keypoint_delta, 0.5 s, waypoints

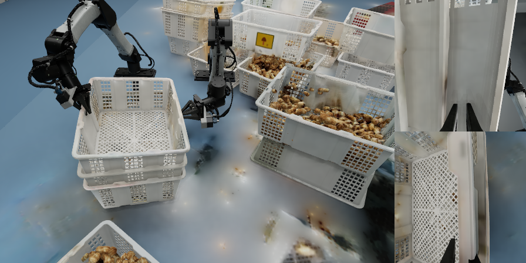R -403 594 748, 39 83 -40, -92 35 -18, 13. L -64 658 806, -87 6 -48, -5 -100 -5, 11. Camera 911, 0 68 73, 100 0 0

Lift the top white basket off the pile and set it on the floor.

R501500501497500498521493502 L500500500500495500500504500
